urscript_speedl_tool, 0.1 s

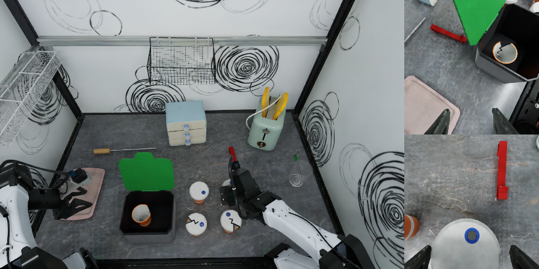R 129 813 400, -15 77 61, 97 -1 26, 89. L -365 700 311, 53 77 36, 56 0 -83, 49. Camera 895, 1 77 63, 100 -1 0

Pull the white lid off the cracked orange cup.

speedl(in_tool([-0.006, 0.002, -0.001, 0.00, 0.00, 0.00]), a=5) # right
rq_move(0) # right
speedl(in_tool([0.000, 0.000, 0.000, 0.00, 0.00, 0.00]), a=5) # left
rq_move(113) # left
